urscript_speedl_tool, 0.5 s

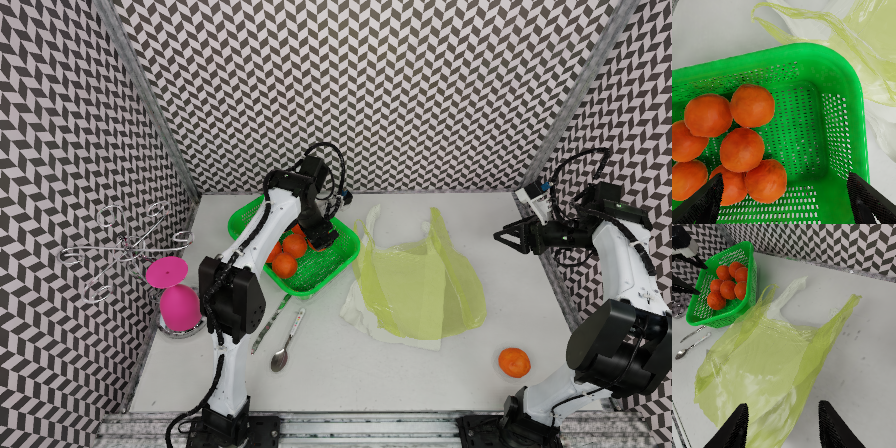R 380 643 486, -67 58 47, 72 35 60, 48. L -55 721 553, 17 95 25, 56 12 -82, 89. Camera 903, -1 78 63, 100 1 0

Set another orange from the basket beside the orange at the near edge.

speedl(in_tool([0.000, 0.000, 0.000, 0.00, 0.00, 0.00]), a=5) # right
rq_move(127) # right
speedl(in_tool([-0.065, -0.113, 0.097, -0.05, -0.26, -0.35]), a=5) # left
rq_move(17) # left
